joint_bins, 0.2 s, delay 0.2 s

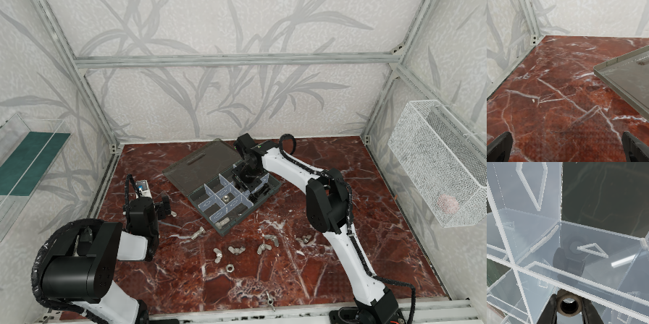R joints 33 142 126 -55 -12 80, 446 30 44, 15 36 -92, -67 -65 -36, 20. L joints -3 92 21 50 -18 -2, 384 342 81, 90 27 -35, 27 -96 -7, 93. Camera -120 36 816, 67 -3 -74, -5 -100 0

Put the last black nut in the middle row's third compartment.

128 131 135 122 128 128 96 127 104 139 74 131 137 255
